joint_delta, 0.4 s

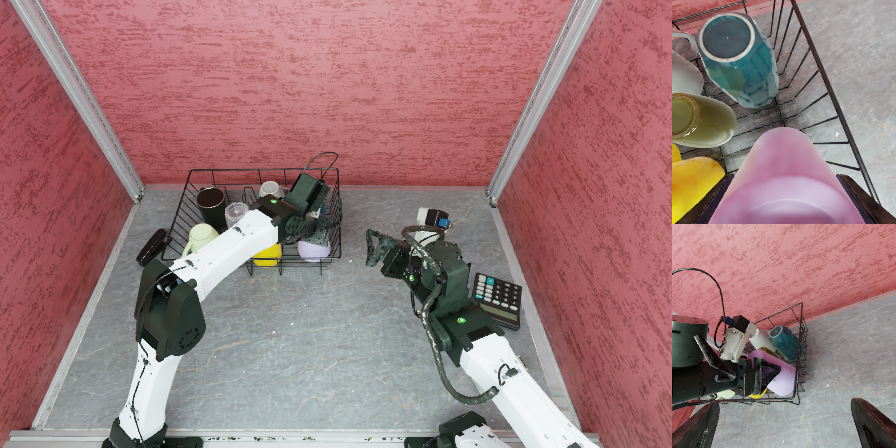R joints 21 57 45 -2 -1 33, 341 -173 280, 90 35 -26, 18 -83 -53, 98. L joints -37 126 118 -48 -11 -16, 467 -9 150, 55 -17 -82, -31 -95 -1, 71. Camera -107 -58 879, 63 -1 -78, 0 -100 1

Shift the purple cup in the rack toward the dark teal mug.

R500500500500500500501 L513525514504510510459
